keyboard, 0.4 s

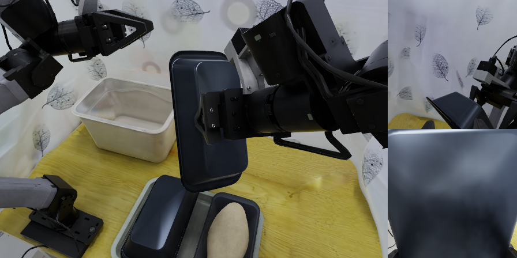R 50 282 312, -42 66 62, 90 22 37, 89. L -88 185 434, 97 -19 -12, -17 -27 -95, 35. Camera 692, 0 70 71, 100 0 0

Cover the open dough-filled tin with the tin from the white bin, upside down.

R> d5 f46 s11 k10 e6 l3 x11 L> d5 f4 w33 k3 q7 j2
